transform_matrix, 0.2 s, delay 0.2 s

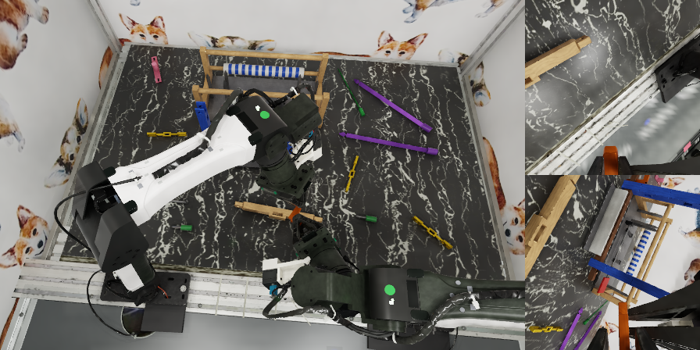R 136 -32 190, 79 40 -47, 28 44 85, 19. L 180 -27 189, -28 -43 -86, -39 -76 51, 11. Camera -33 35 801, 40 3 -92, 8 -100 1
right matrix: -0.551 0.282 0.786 0.136 0.801 0.443 0.402 -0.032 -0.235 0.851 -0.470 0.190; gripper: 0.019
left matrix: 0.877 -0.393 -0.276 0.180 -0.479 -0.765 -0.432 -0.027 -0.041 0.511 -0.859 0.189; gripper: 0.011

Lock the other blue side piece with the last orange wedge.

right matrix: -0.553 0.284 0.783 0.134 0.803 0.430 0.412 -0.028 -0.219 0.857 -0.466 0.192; gripper: 0.015
left matrix: 0.876 -0.395 -0.276 0.180 -0.480 -0.765 -0.430 -0.027 -0.042 0.509 -0.860 0.189; gripper: 0.000
